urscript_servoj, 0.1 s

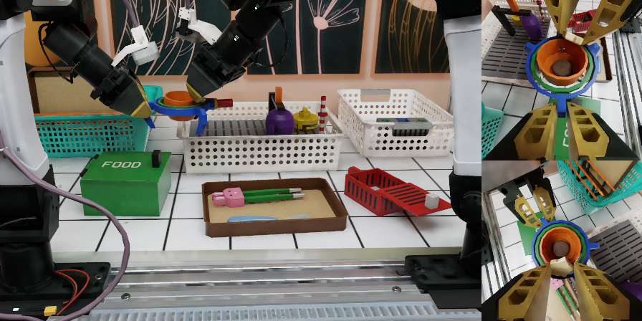R joints 53 102 89 -38 -8 -10, 279 85 193, 28 58 -77, 91 -42 1, 29. L joints -1 87 67 -61 44 77, 284 182 160, 9 -70 -71, -99 -13 0, 9. Camera -572 51 403, 93 -4 -37, -4 -100 0
servoj([0.9190, 1.7794, 1.5526, -0.6584, -0.1418, -0.1829]) # right
rq_move(175) # right
servoj([-0.0229, 1.5153, 1.1642, -1.0609, 0.7683, 1.3508]) # left
rq_move(230) # left

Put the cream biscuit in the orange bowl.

servoj([0.9245, 1.8093, 1.5936, -0.5815, -0.1856, -0.1737]) # right
rq_move(204) # right
servoj([-0.0241, 1.5119, 1.1595, -1.0596, 0.7752, 1.3504]) # left
rq_move(255) # left
